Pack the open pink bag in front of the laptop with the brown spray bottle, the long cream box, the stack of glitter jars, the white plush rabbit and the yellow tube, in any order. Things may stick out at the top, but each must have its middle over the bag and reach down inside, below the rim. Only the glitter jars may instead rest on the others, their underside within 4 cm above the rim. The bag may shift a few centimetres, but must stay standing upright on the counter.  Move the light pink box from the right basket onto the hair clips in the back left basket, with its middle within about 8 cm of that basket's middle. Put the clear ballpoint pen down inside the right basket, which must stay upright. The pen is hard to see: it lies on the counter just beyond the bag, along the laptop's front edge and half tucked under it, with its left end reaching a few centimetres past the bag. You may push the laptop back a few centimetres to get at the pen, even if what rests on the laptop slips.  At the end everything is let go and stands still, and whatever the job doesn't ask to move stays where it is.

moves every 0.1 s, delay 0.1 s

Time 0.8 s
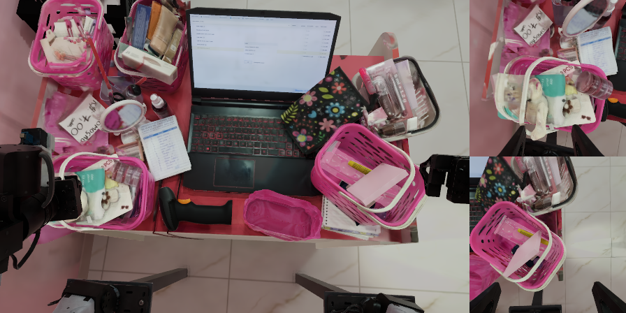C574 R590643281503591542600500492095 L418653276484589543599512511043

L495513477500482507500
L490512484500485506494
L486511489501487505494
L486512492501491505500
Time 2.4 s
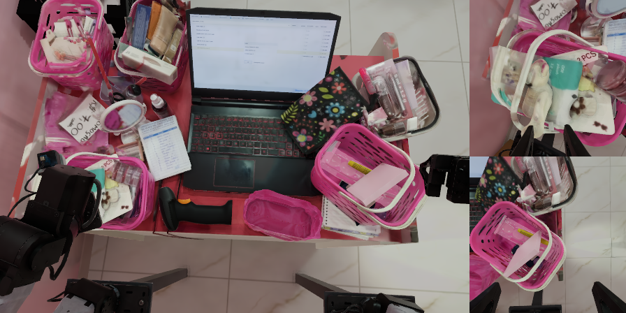C574 R590643281503591542600500492095 L418664271470588538594520529032

L496500496
L497500497
L498500497
hold
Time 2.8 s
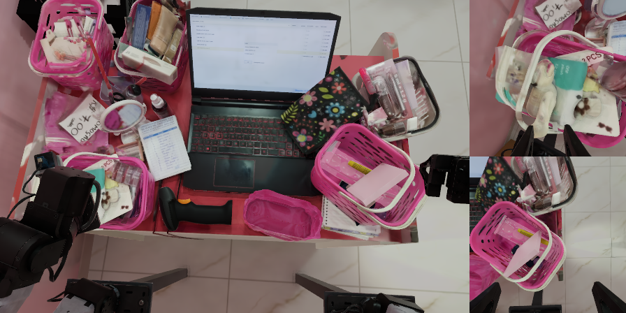C574 R590643281503591542600500492095 L416664270468587538593521530032

hold
hold
L498505503
L496509505
L494514507
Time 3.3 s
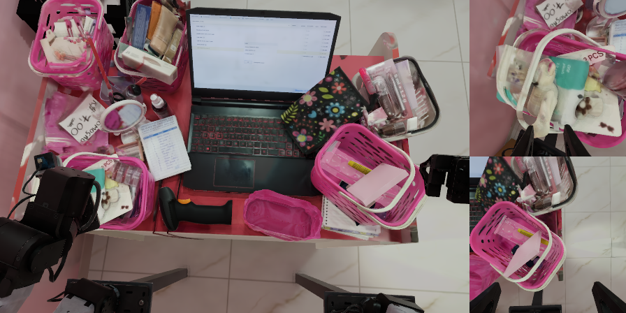C574 R590643281503591542600500492095 L416665270467587537592522531032

L495514510
L497512512502502498500
L499510512502502498500
L501508512503503498500
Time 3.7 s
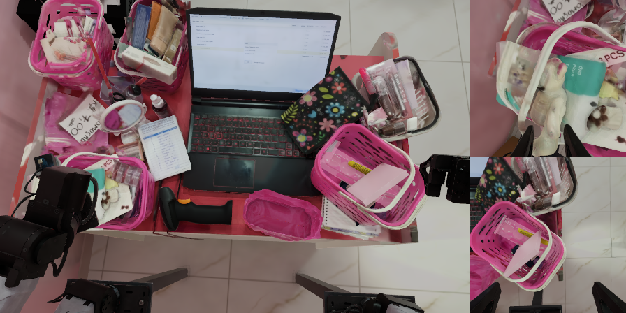C574 R590643281503591542600500492095 L412669271465587534591524533032

L503505510502503497500
L503505509502503497500
L502505509502502497500
L501507509501502498500
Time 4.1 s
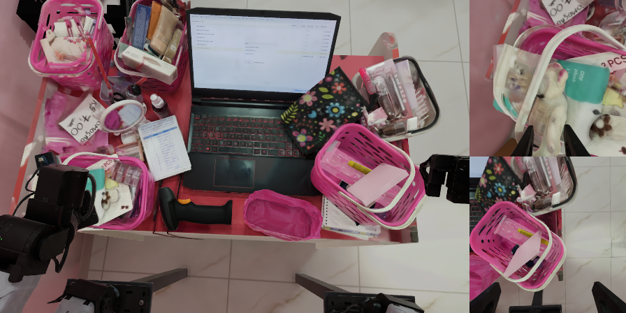C574 R590643281503591542600500492095 L411671272465587535591523533032

L501507508501502498500
L502505508501503498500
L503504506501503498500
L504503505501503497500
